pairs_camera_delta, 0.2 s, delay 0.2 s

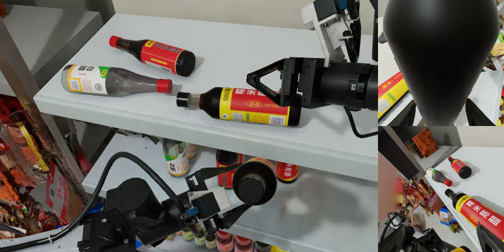R 128 -74 526, -71 -19 68, 71 -13 69, 92. L 94 100 590, 92 -39 4, 39 91 -17, 60. Camera 867, -11 -70 -71

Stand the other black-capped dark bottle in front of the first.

R: position x=+5 y=+7 z=+40 rotation rx=+2.3 ry=-0.6 rz=-10.3 grip=-1 | L: position x=+15 y=+3 z=+12 rotation rx=-11.4 ry=+2.4 rz=-7.6 grip=-40
